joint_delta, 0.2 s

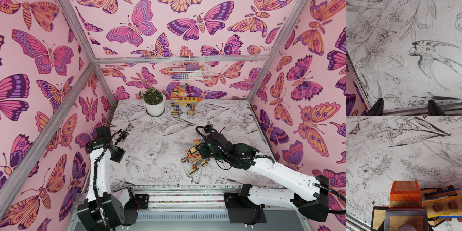R joints 56 63 60 -45 14 37, 211 -73 226, 56 40 -73, 31 -91 -27, 31. L joints 19 63 56 -67 0 40, 205 377 146, 24 9 -97, -33 -93 -17, 49. Camera -121 59 908, 62 1 -79, -1 -100 -2

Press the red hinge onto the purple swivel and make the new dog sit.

R426441471546395457469 L500500500500500500501
